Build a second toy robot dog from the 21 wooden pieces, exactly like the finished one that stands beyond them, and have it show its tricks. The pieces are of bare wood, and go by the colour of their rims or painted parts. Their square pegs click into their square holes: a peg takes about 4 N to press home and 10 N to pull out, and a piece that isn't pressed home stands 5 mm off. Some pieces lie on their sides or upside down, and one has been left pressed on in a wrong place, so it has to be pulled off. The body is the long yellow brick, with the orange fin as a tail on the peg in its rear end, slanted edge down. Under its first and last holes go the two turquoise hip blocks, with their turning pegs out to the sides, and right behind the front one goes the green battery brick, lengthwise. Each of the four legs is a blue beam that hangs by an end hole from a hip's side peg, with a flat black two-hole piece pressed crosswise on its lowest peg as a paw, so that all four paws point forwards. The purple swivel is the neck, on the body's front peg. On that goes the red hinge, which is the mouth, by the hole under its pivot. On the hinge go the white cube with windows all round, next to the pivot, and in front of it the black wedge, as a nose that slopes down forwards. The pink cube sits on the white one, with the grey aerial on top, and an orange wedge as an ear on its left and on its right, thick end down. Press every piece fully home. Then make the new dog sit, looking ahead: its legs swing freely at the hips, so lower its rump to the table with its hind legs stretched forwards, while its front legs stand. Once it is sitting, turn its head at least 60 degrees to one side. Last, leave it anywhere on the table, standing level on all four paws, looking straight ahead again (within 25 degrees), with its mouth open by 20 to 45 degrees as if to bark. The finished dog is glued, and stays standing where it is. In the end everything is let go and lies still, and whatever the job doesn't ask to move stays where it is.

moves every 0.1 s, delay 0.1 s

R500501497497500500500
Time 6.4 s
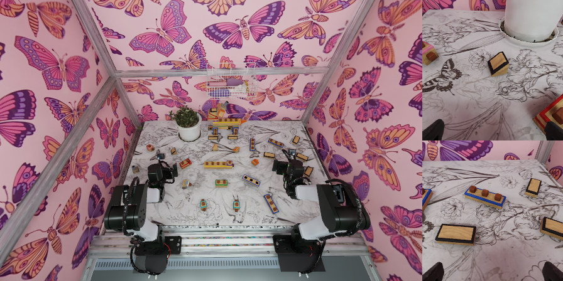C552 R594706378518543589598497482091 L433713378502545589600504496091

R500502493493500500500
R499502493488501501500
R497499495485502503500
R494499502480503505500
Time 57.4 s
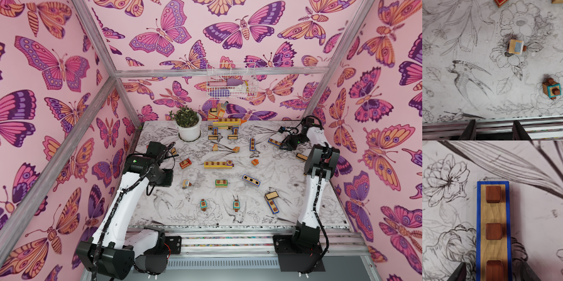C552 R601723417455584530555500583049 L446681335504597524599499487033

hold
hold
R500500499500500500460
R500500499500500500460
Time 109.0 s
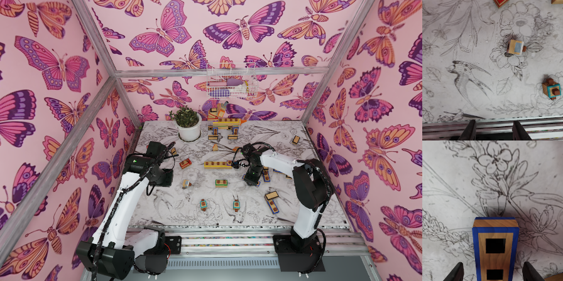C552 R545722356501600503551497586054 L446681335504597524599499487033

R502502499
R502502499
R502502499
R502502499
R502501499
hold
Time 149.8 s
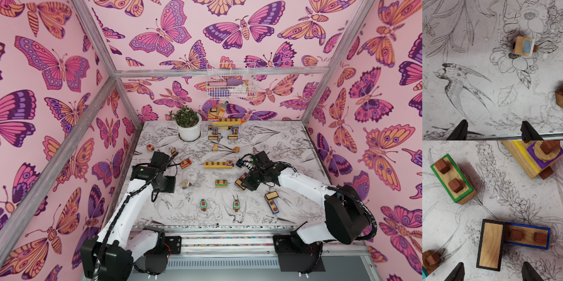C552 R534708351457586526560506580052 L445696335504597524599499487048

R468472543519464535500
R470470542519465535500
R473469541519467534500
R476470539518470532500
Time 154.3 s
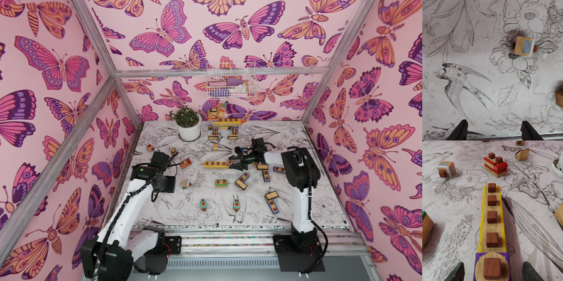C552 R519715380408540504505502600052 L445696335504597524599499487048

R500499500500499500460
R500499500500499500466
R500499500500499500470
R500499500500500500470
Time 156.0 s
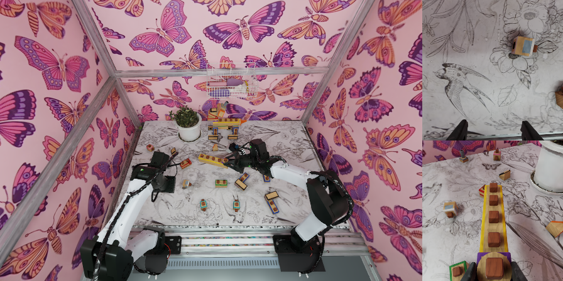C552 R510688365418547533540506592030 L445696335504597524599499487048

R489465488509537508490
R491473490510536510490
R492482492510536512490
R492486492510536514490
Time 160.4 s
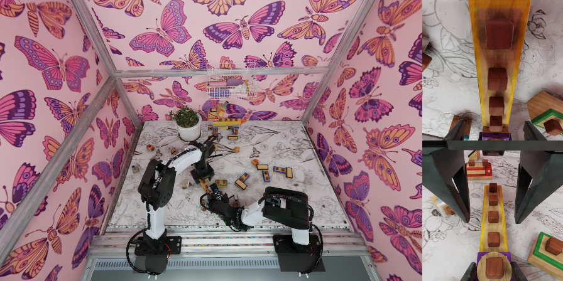C552 R493715338455539580588502548031 L484718350510598482590499544053

L506525504
L505524503501500499500
L505519502
L505516501499501500500
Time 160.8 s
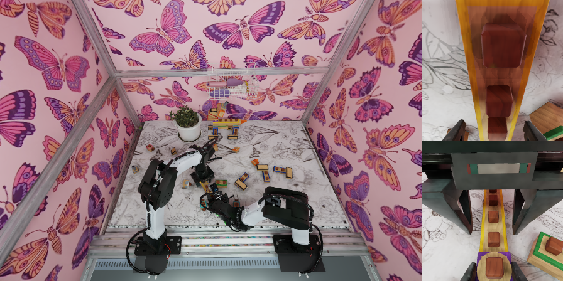C552 R493715338455539580588502548031 L485724349512598483590496544053

L504512501
L503511502
L503509502
L503509503
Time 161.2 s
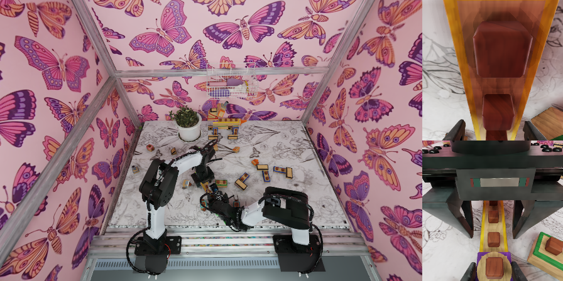C552 R493715338455539580588501548031 L485725349512598483590497544053

L503509502
L503509502
L503507502
L502504502
L501501502
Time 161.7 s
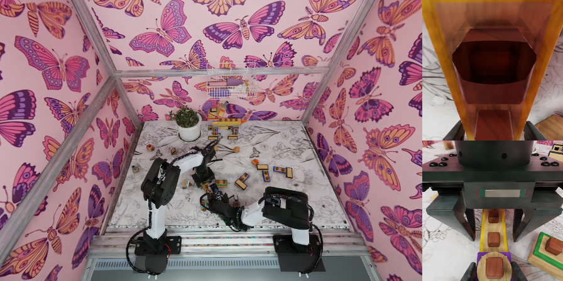C552 R493715338455539580588501548031 L486728349512598482590497544053

hold
hold
hold
L500499500500500500460
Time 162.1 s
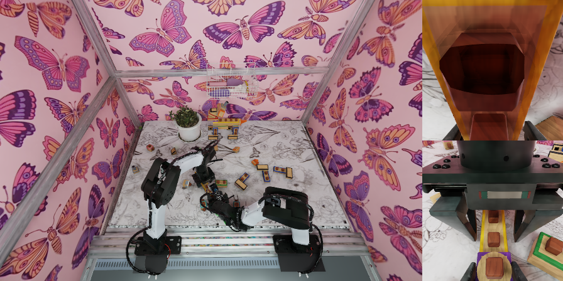C552 R493715338455539580588501548031 L486728349512598482590497544053

L500499500500500500460
L500499500500500500465
L501499501500500500469
L501499501500500500469
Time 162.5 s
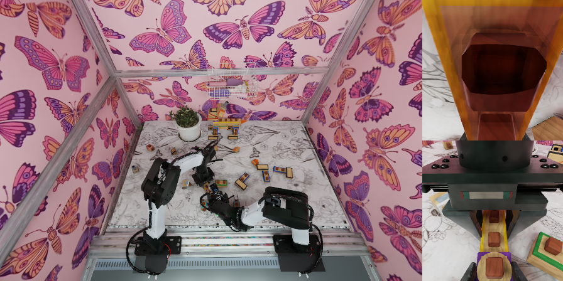C552 R493715338456539581588501548031 L486728349512598482590497544031

L501499501500500500469
R495483503502501506490 L498507498499500502490
R491467505504502511490 L495514496498500503490
R488451508506503516490 L492521494497501505490
R484436510508504522490 L490527491495501507490
R483423512510505527490 L488530490495501507490
R481410513511506532490 L487534488494501508490
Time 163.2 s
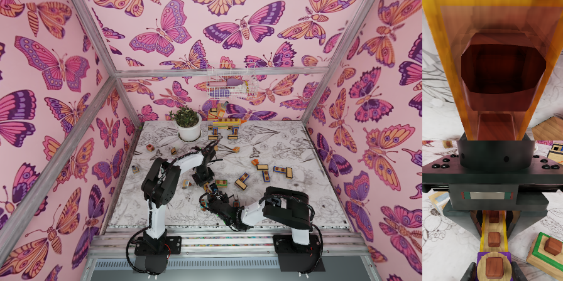C552 R493715338456540581588500548031 L486728349511598482590498544031

R481402514512506535490 L487534488494501508490
R480394515513507538490 L487533488494501508490
R480395515513507538490 L487534488494501508490
R480396515513507538490 L486534488494501508490
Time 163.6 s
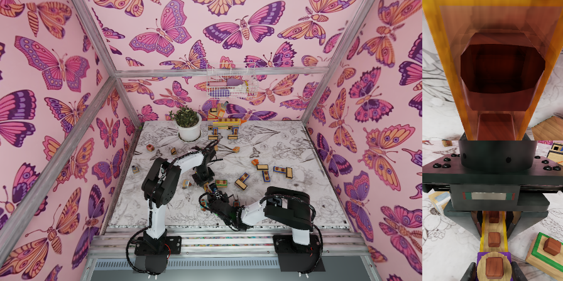C552 R493715338457541580588499548031 L486728349511598481590498544031

R480396515514507538490 L486534488494501508490
R480396515514507539490 L486534487494501508490
R480396515514507539490 L493517494498500504490
R480396515514507539490 L501499500501500499490
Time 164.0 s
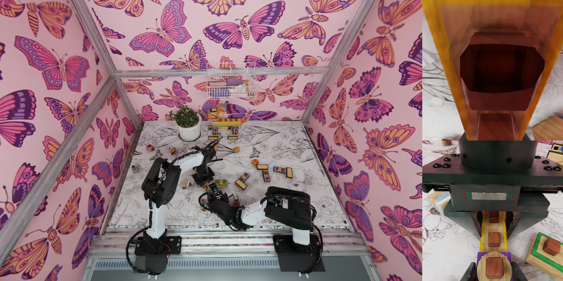C552 R493715338457541580588499548031 L486728349512598481590498544031

R480397515514507539490
R488425510509504530490
R500500500500500500490 L500500500500500500490
R500500500500500500490
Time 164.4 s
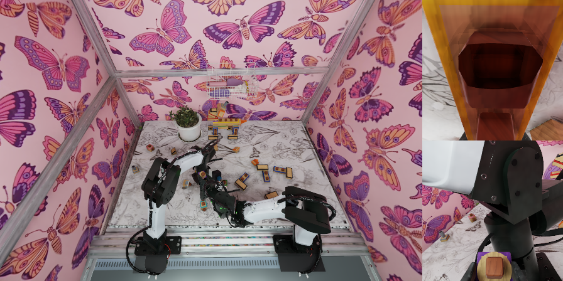C552 R486678341451508587584530545030 L485728351511598483590498544031

R499511499499499496490
R498510499499499497490
R499517498498498494490
R499525497498497491490
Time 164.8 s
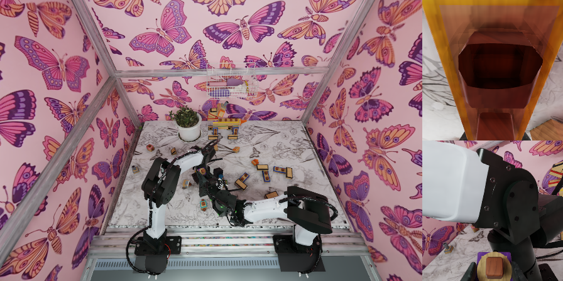C552 R487672342454502589583536543030 L485728351511598483590498544031

R499527496497496491490
R499527496497496491490
R499527496497496491490 L500500500500500500519
R500526496497497491490 L500500500500500500519
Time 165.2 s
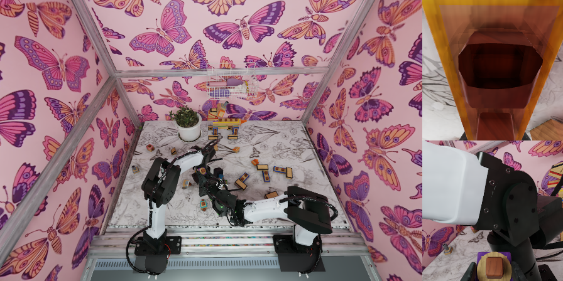C552 R487672342454503589583535543031 L485728351511598483590498544031

R499522497498497493490 L500500500500500500517
R499514498499498495490
R498509499
R499506500
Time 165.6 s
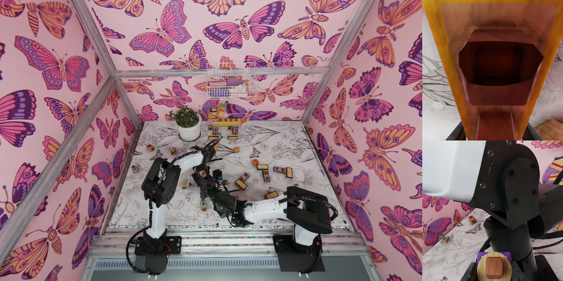C552 R487676341452507587584531544031 L485728351511598483590498544048

R499505501 L496490497498500502500
R500504501 L493480493496501503500
L489465501500500503500
L485454508504499502500
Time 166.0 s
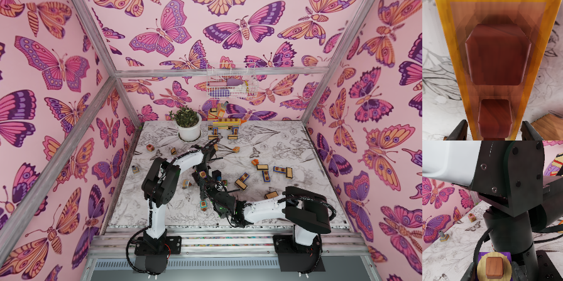C552 R486678341451508587584530544031 L485726350511598482590498544048

L461456520514494503500
L438458531523489504500
L419462523525487506500
L415467512524488508500
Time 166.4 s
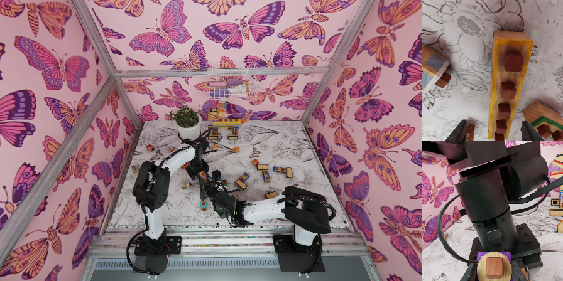C552 R486678341451508587585530545031 L479715355511599490587495548048

R501500500497501499490 L429470492519495508500
R502502500494501497490 L441471479516500507500
R505508498488501495490 L457472466513507506500
R508508497484502496490 L466474458511511505500
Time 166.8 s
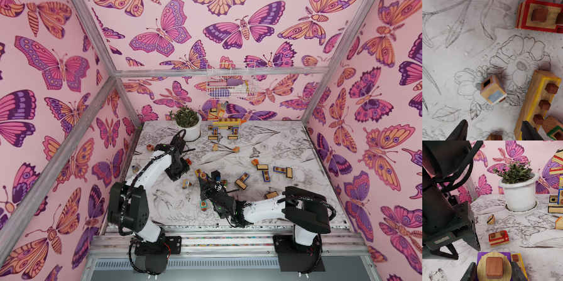C552 R486680341452511587585527544031 L455706354507599510581489557048

R511504495480503498490 L475479457509512505500
R513503494477504499490 L480485460507512504500
R515506493474504498490 L485492468505509504500
R517509492472505496490 L488495476504507504500
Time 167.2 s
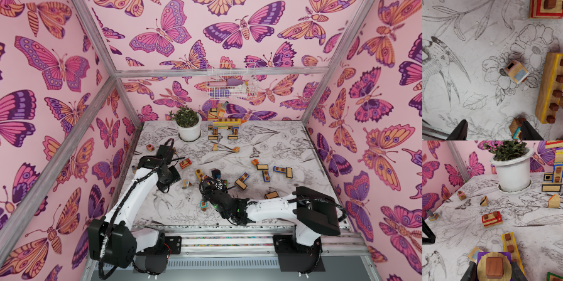C552 R489685340455531584588528537031 L447697340507598521587484546048

R519513490468505495490 L491498485503504503500
R522515488466505494490 L492499490503502502500
R525518484461505493490 L493500495503501502500
R528519480458506492490 L493500497502500502500
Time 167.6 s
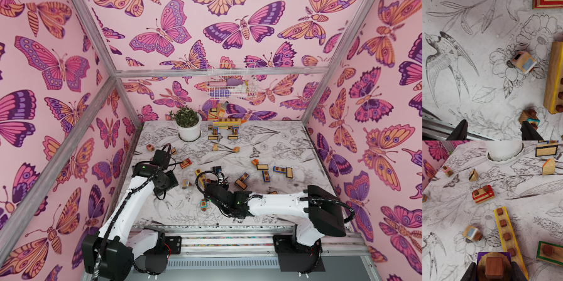C552 R492689339459553574591532527031 L446696335507597522589484542048

R528520477454506492490 L494499499
R529523475451506491490 L494499499
R528529474449506489490 L495499499
R528533473448505487490 L495499500503500502500
